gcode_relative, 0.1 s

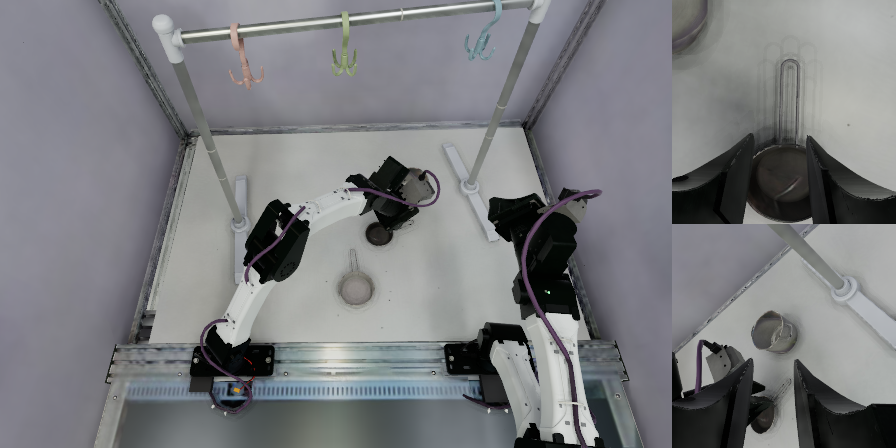R 274 -312 266, 97 -12 -22, -24 -72 -65, 29. L 363 -113 49, 21 -54 -82, -94 -35 -1, 38. Camera -164 15 973, 49 4 -87, 0 -100 -4

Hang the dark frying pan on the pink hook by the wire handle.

T1 G91 G1 X0.0 Y0.0 Z0.0 A0.0 B0.0 C0.0 S30.4
T2 G91 G1 X0.2 Y-1.5 Z-3.2 A0.0 B0.0 C0.0 S37.6
